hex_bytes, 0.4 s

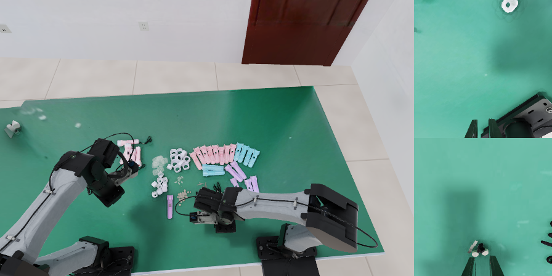R 54 865 183, -5 100 2, -4 -2 100, 15. L -302 754 237, 0 100 -1, 75 -1 -66, 12. Camera 900, 0 85 52, 100 0 0

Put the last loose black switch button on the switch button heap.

7F97F28598257BB803D57800800800800800800DF8
